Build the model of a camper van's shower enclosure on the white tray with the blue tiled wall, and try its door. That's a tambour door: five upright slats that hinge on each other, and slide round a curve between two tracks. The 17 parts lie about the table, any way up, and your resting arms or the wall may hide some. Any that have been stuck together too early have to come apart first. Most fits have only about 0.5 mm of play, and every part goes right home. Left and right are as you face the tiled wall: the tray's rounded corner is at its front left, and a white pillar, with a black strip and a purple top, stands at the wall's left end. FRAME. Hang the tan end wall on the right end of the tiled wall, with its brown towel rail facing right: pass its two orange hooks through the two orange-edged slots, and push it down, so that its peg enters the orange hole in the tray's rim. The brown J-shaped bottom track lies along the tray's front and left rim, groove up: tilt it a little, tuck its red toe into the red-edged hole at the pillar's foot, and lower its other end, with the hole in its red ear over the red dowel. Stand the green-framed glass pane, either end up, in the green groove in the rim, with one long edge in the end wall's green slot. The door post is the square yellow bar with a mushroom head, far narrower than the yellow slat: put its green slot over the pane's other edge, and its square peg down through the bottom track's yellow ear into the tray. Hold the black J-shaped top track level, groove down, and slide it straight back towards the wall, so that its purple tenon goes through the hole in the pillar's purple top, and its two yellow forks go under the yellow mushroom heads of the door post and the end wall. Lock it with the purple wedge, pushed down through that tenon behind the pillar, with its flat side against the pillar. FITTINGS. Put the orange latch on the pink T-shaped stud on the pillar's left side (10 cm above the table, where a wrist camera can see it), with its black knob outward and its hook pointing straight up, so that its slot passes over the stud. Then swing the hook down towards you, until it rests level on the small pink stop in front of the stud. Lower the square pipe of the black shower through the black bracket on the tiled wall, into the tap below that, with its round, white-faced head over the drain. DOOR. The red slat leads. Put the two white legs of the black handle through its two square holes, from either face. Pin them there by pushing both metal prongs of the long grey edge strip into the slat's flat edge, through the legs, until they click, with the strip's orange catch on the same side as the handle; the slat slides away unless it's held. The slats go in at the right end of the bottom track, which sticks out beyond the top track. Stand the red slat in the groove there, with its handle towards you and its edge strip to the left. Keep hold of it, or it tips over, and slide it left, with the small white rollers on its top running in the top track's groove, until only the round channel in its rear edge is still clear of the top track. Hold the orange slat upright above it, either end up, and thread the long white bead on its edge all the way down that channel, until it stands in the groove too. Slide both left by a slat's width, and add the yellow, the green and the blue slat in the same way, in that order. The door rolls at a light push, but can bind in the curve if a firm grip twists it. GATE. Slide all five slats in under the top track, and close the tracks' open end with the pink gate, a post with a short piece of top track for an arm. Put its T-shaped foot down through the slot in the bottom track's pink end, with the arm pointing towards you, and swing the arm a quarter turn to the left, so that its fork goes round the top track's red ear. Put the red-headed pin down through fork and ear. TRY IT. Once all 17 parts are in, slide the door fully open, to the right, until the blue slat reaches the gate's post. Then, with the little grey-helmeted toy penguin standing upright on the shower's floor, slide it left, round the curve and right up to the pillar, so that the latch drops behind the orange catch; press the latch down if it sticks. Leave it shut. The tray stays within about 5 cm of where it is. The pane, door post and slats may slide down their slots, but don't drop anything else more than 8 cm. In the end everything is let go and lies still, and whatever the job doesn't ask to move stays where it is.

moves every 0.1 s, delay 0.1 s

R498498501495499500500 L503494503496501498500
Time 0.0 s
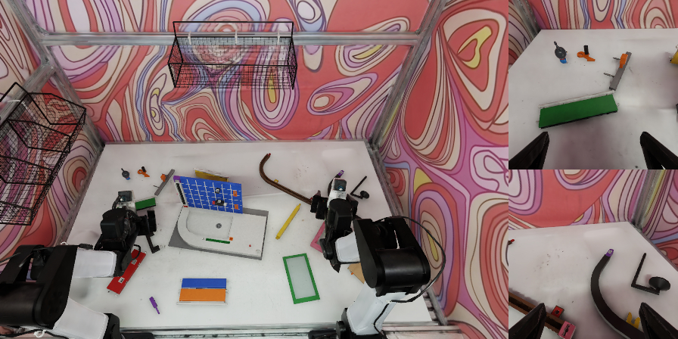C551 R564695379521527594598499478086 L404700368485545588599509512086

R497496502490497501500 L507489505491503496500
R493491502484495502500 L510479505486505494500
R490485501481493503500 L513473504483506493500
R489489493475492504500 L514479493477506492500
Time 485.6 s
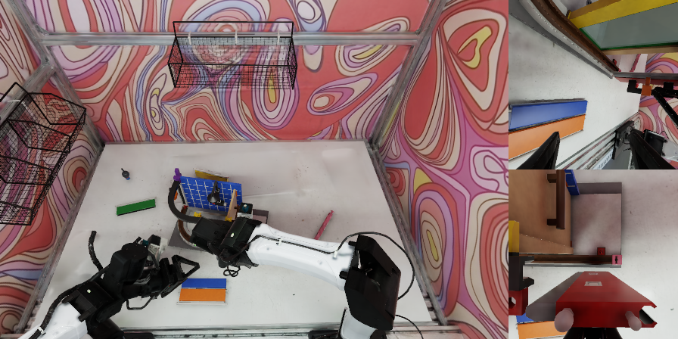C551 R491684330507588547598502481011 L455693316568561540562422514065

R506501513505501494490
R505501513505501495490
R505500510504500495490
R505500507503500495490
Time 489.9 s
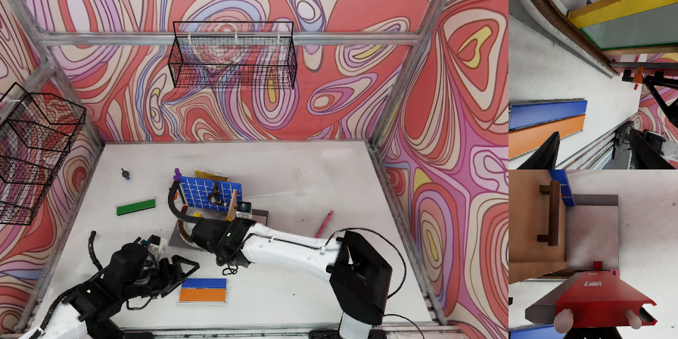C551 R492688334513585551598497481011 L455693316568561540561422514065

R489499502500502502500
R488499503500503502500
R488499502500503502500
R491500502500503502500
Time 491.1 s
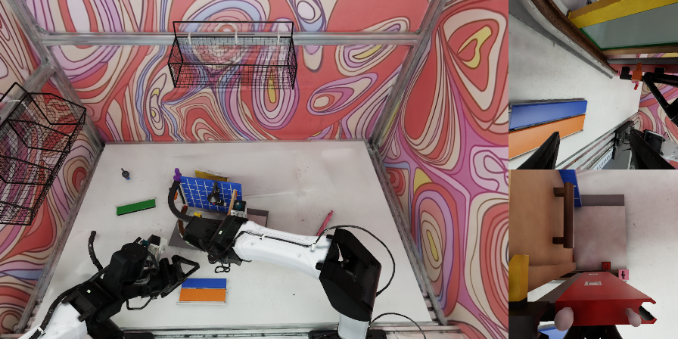C551 R488688335513585551598498479011 L455693316568561540561422514065

hold
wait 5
R498500500501500500500
R497500499
R497500499502500500500
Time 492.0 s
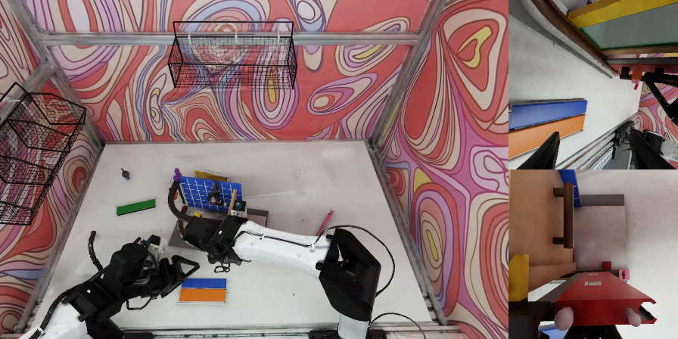C551 R488688335513585551598498479011 L455693316568561540561422514065

R497500499
R497500499
R497500499
R496500500
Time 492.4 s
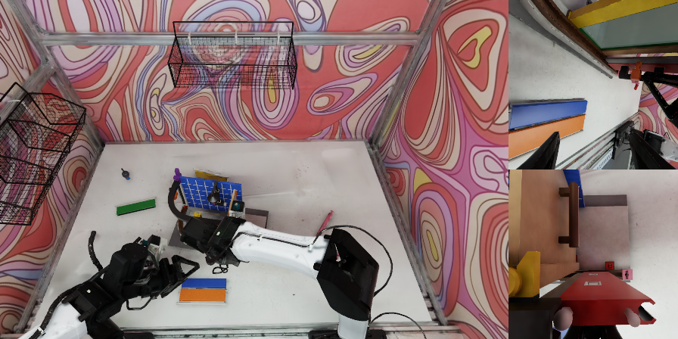C551 R486688335512584552598499479011 L455693316568561540561422514065

R497500500
R497500500
R497500500
R496500500
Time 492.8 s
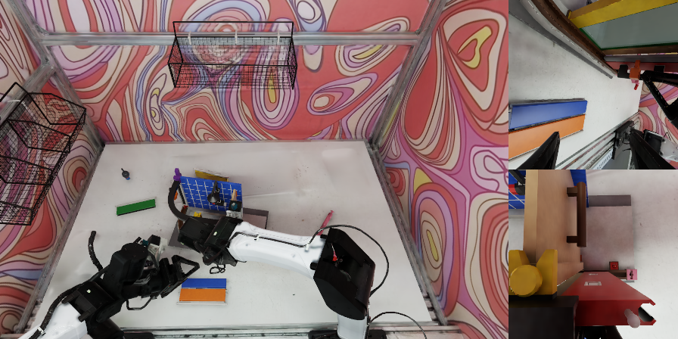C551 R485688335512584552598499479011 L455693316568561540561422514065

R496500500
R496500500
R496500500
R496500500
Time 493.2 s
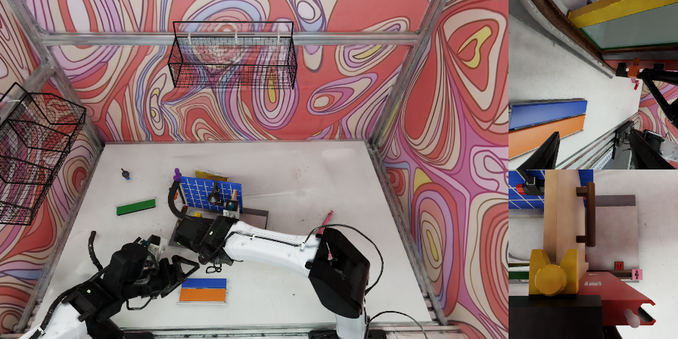C551 R482688335512584552598499479011 L455693316568561540561422514065

R496500500
R498499500
hold
R502500499
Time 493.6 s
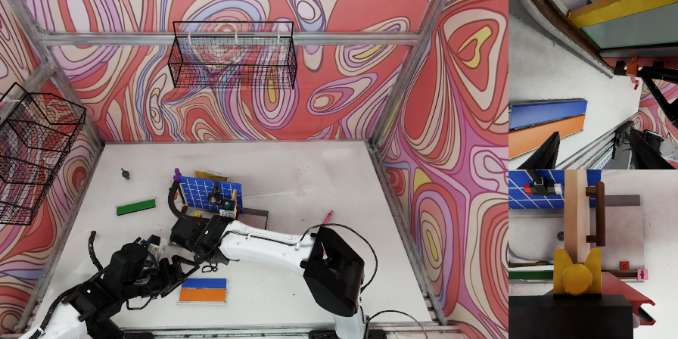C551 R481688336512584552598499479011 L455693316568561540561422514065

R503500499
R503500499
R503500499
R503500499
R503500500
R502499500
hold
R501499500501500499514 L499504498495500503487
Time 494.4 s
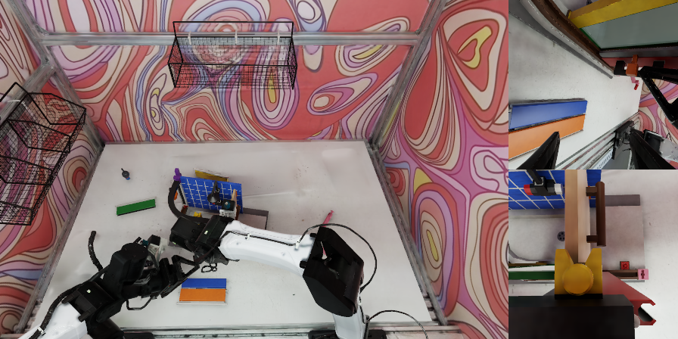C551 R481688336512584552598500479011 L455693316568561540561422514065

R501499500501500499508 L498507496491500505487
R501494496 L496511493485500508475
R500488492 L496508492482499509482
R498478486 L496506491481499509473
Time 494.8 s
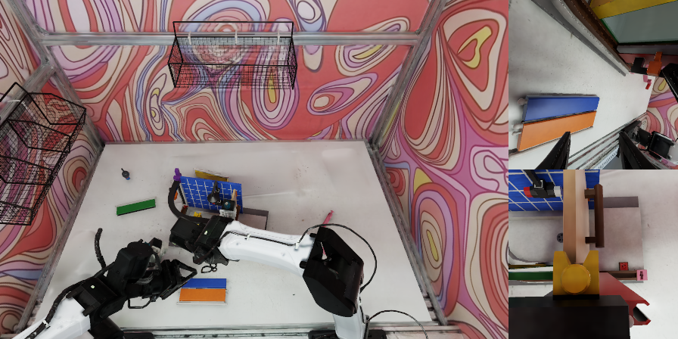C551 R481687335513584553598498479020 L453698314562572532568430524035

R497468482 L495507488480499510481
R499474478497505506495 L494510486479499511474
R503483474494510510495 L493511484478499511483
R507495474492515514493 L492516484478498511500
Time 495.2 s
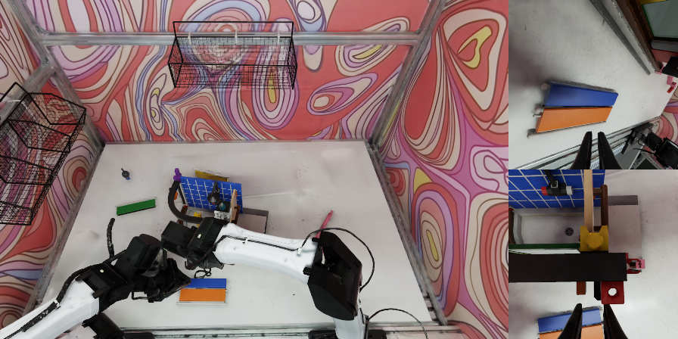C551 R479681330512584553597501476015 L452702311552584517575446538000

R506501473490517518495 L491521483478498511500
R505509472488518519495 L494515486484499508500
R501513473487518521500 L498504492491499503500
R496516475486518522500 L502495498496499499500
